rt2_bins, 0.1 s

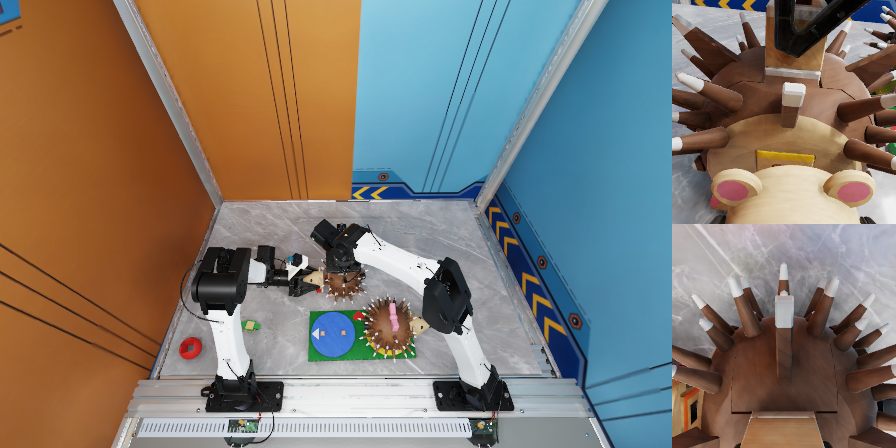R 346 40 118, 35 1 -94, 5 -100 0, 31. L 336 128 51, 7 -97 -22, -99 -9 7, 60. Camera -124 56 884, 65 0 -76, 0 -100 -1

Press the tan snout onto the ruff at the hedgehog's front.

0 128 128 128 128 128 128 255 128 128 128 128 128 128 205
